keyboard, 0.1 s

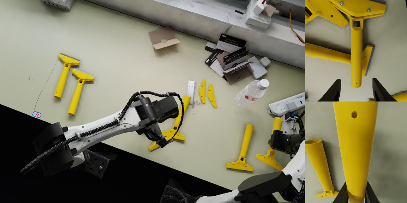R 469 863 33, -3 100 2, 95 3 -30, 23. L -29 834 116, -5 100 7, -79 0 -61, 50. Camera 932, 0 97 22, 100 0 0

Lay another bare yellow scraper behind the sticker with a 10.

R> x23 L> x1
